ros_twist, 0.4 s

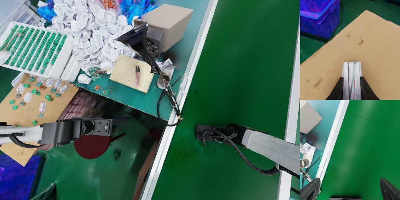R 276 -350 306, 44 3 -90, 0 -100 -3, 94. L -96 1005 -120, -21 76 -61, 97 26 0, 26. Camera 74 4 442, 17 3 -99, 5 -100 -2

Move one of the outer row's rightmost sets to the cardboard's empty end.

right_twist: {linear: {x: 0.000, y: 0.000, z: 0.000}, angular: {x: 0.00, y: 0.00, z: 0.00}}
right_gripper: {position: 0.094}
left_twist: {linear: {x: 0.002, y: -0.003, z: 0.005}, angular: {x: -0.02, y: 0.00, z: -0.02}}
left_gripper: {position: 0.042}
